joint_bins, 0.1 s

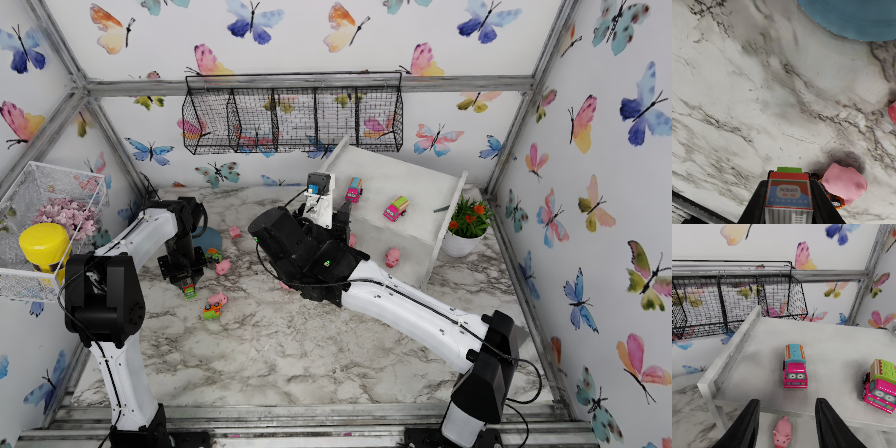R joints 58 97 98 -36 76 29, 347 -68 380, 92 -36 -16, -35 -93 8, 39. L joints -3 118 94 -73 -9 -32, 361 314 77, -11 16 -98, 47 -86 -19, 25. Camera -122 -61 893, 63 -1 -77, -1 -100 0

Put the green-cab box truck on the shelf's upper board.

134 125 112 153 129 112 114 124 124 129 129 132 127 62
